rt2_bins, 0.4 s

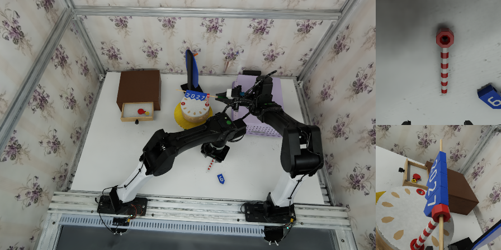R 423 -79 225, 18 98 -13, 89 -10 45, 11. L 206 -60 79, -11 10 -99, -44 -90 -4, 40. Camera -140 16 950, 50 3 -86, 5 -100 -1

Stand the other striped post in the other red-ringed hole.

0 128 128 128 128 128 128 255 129 128 128 129 128 129 141
